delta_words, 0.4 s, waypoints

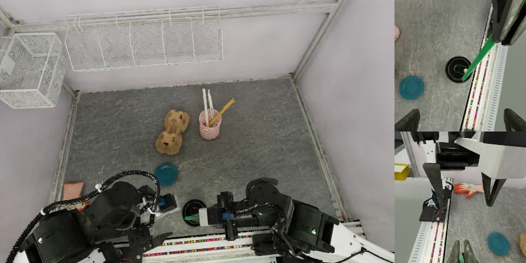R -10 553 35, -95 32 -5, -8 -8 99, 6. L -100 580 41, 58 80 16, 34 -6 -94, 90. Camera 895, -2 90 43, 100 2 0

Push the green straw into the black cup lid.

R right 2 down 6 near 4 tipaway 1 ccw 2 tipright 9 close 1 L down 1 near 1 tipaway 0
